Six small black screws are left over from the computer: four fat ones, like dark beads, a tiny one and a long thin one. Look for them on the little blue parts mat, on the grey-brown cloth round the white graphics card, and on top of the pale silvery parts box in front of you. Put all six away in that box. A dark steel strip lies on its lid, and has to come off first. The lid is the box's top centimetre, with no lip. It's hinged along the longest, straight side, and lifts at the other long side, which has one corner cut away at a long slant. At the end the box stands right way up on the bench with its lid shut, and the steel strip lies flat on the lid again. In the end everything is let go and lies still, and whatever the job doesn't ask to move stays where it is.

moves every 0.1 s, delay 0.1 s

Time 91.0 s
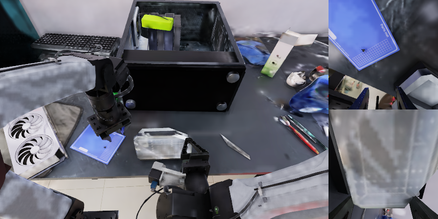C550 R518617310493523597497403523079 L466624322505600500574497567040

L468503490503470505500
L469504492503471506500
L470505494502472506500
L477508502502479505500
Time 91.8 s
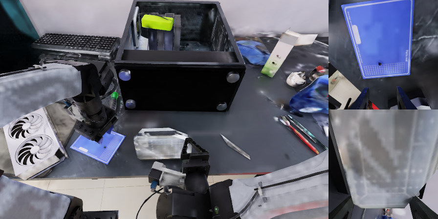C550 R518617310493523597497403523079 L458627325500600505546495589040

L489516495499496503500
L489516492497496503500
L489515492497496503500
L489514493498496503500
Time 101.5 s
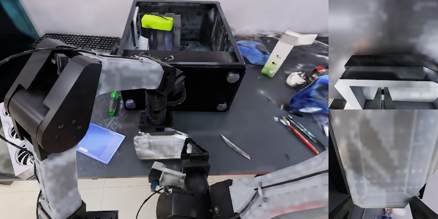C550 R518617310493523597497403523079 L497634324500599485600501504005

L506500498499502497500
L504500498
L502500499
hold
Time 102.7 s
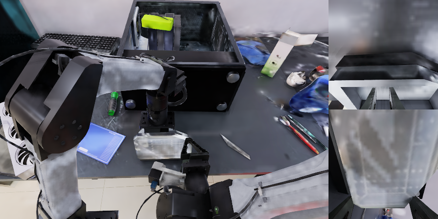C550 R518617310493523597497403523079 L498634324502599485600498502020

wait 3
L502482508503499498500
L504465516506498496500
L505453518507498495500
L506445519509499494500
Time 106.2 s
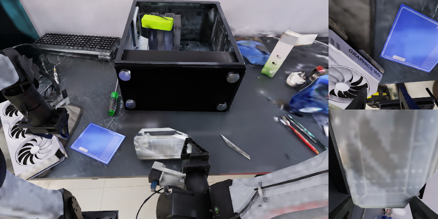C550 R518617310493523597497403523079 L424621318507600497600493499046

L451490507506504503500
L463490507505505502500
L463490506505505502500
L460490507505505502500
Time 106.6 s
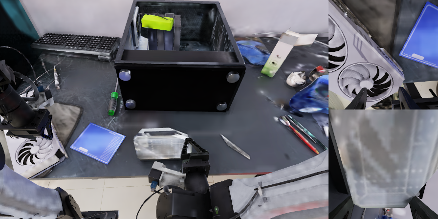C550 R518617310493523597497403523079 L412621318506600499600494498046

L453490506506504502500
L464490506505505501500
L464490506506505501500
L460489507506505501500
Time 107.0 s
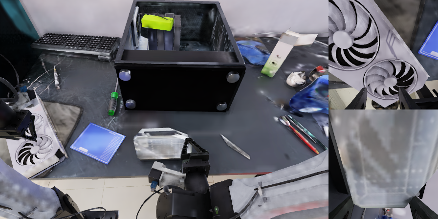C550 R518617310493523597497403523079 L400620317506600500600494496046

L453490505506504501500
L464491504505504501500
L465491504505504501500
L461490504505504501500
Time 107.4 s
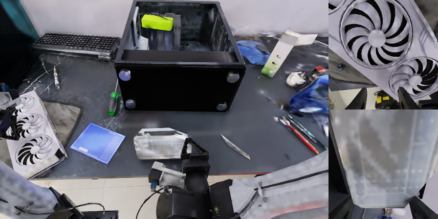C550 R518617310493523597497403523079 L388620317506600503600494495046

L452490503506503501500
L464491502505503501500
L465492502505503501500
L461492503505504501500
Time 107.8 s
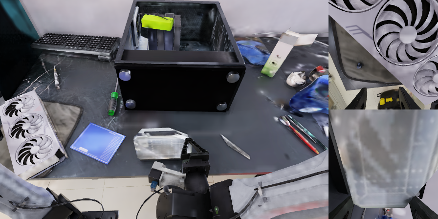C550 R518617310493523597497403523079 L377620317507600505600493494046

L456493503505503502500
L465505501504503501500
L477513502504503501500
L484516502504502501500
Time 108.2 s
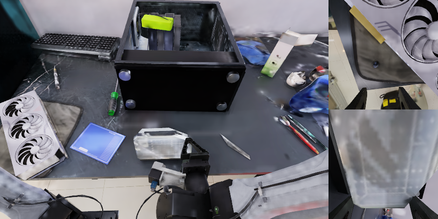C550 R518617310493523597497403523079 L366622317507600506599493492046

L489510502503501501500
L496512499
L498514499
L499516498
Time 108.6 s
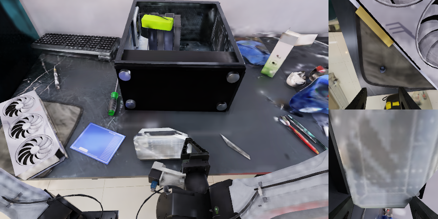C550 R518617310493523597497403523079 L364626318505600508600496491046

L500515498
L499512498
L499511498
L499511498
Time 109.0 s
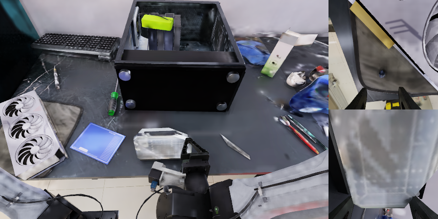C550 R518617310493523597497403523079 L364630317505600508600496491046

L499511498
L499509498
L498506499
L498504499
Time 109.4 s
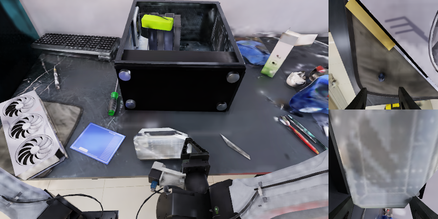C550 R518617310493523597497403523079 L364632317505600508600495491046

L498503499
L498502499
L498502499
L498502499
L499501499
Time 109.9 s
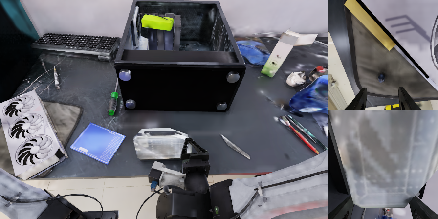C550 R518617310493523597497403523079 L364632317506599508599495491046

hold
hold
hold
L499502500
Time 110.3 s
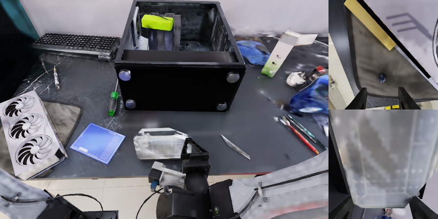C550 R518617310493523597497403523079 L364633317507599509599494491046

L499506499
L500507498
L502509497
L501509498
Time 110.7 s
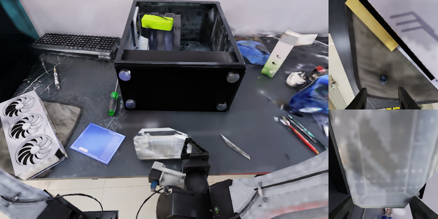C550 R518617310493523597497403523079 L363634317506599510600495491046

L501508498
L501508498
L501509498
L501508498
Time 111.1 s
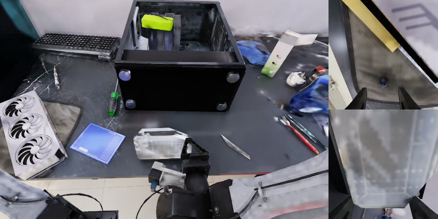C550 R518617310493523597497403523079 L363636317505599510600495491046

L501509498
L501509499
L501508499
L502508499
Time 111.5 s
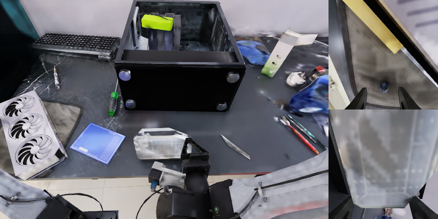C550 R518617310493523597497403523079 L363639317506599509599495491046

L502507499
L502507499
L502508499
L501508499
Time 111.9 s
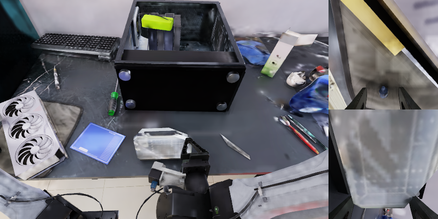C550 R518617310493523597497403523079 L363640317506599510600495491046

L501508499
L500500500500500500500
hold
L500499500
hold
L500498500
L500497500
L501496500
L501495500
L501494499
L500493500
L500492500
L500491500
L499490500
L499489500
L499489500500500501495
L499489500501500501495
L499489501501500501492
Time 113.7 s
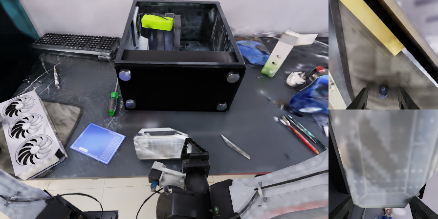C550 R518617310493523597497403523079 L363640316506599509599495491042

L498489501501500501492
L498489501501500502492
L497490502501500502492
L496490503501500503492
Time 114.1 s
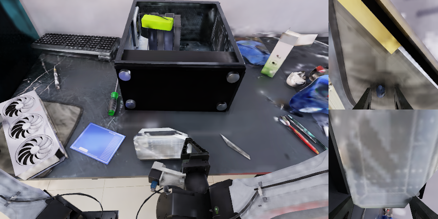C550 R518617310493523597497403523079 L364640316508599509599493491030

L495490503501500503492
L495491503501500503492
L496494502501500502492
L499498501500500501492
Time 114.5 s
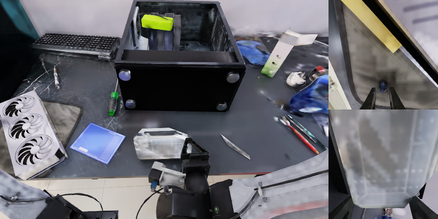C550 R518617310493523597497403523079 L363638316505599510599496491018

L500500500500500500492
L500501500500500500493
L500501500500500500495
L500501500500500500495
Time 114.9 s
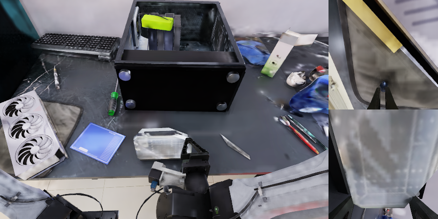C550 R518617310493523597497403523079 L363638317505599510599496491006

L500501500500500500495
hold
hold
L501502499
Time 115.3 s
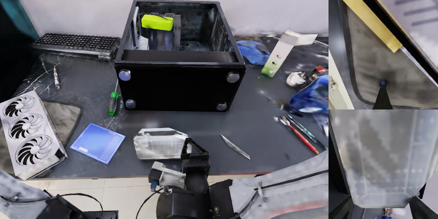C550 R518617310493523597497403523079 L363638317505599510599496491000

L501502499
L501502499
L501502499
L497483505501500503500
L492465511503501506500
L492448512504501507500
L493439509504501507500
L501443505502501504500
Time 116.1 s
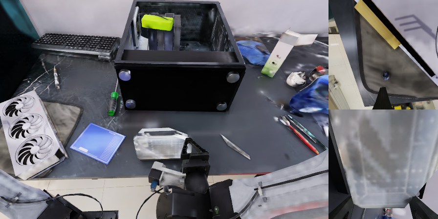C550 R518617310493523597497403523079 L362626317503599512600498491000

L506451503501500502500
L520470503500500501500
L532484505499499502500
L538494504
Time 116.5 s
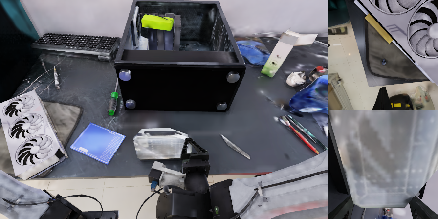C550 R518617310493523597497403523079 L366613318501599513600500490000

L543503500496498498500
L542508498495496498500
L544510497494496498500
L533507498496496500500
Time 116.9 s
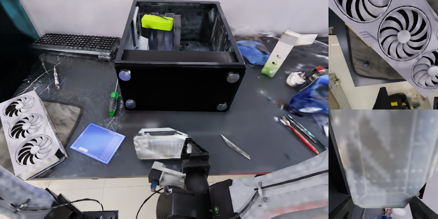C550 R518617310493523597497403523079 L381613318504599510600497490000

L532506497496496500500
L536508496495496500500
L544509496494496499500
L532507497496497500500
